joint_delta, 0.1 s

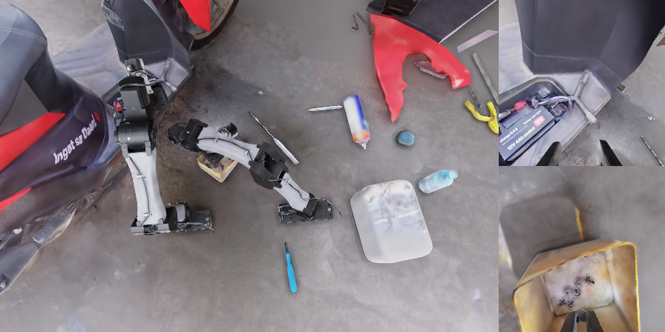R joints 60 124 115 -91 15 115, 224 77 123, 13 -28 -95, -81 -59 6, 10. L joints 0 77 111 -68 0 -8, 336 236 426, 83 1 -56, 9 -99 12, 32. Camera -164 -5 1298, 27 -2 -96, -8 -100 0

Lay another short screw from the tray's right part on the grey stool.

R511479509466502514497 L500500500500500500501
